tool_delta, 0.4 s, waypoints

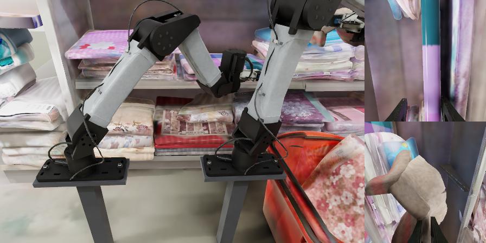R 500 95 730, -8 12 99, 0 -99 12, 12. L 192 287 835, 16 5 99, -1 100 -5, 45. Camera 319, 2 54 84, 100 -3 0

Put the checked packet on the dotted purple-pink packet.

R500500500500500500488 L499505498499500501499
